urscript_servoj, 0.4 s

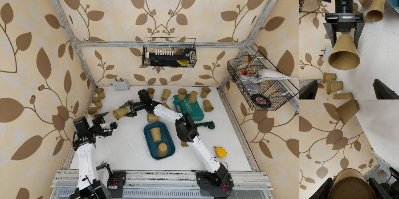R joints 45 152 131 -2 -57 108, 372 254 148, -23 95 -20, -56 -30 -77, 58. L joints 27 51 33 -22 46 90, 281 313 186, 81 -39 -44, -57 -29 -77, 94. Camera -118 63 883, 63 1 -78, 1 -100 0
servoj([0.7808, 2.6458, 2.2866, -0.0320, -0.9970, 1.8870]) # right
rq_move(98) # right
servoj([0.4663, 0.8878, 0.5842, -0.3781, 0.8074, 1.5700]) # left
rq_move(1) # left

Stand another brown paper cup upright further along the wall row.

servoj([0.7810, 2.6405, 2.2946, -0.0237, -1.0084, 1.8912]) # right
rq_move(125) # right
servoj([0.4612, 0.8725, 0.5850, -0.3622, 0.8177, 1.5593]) # left
rq_move(0) # left
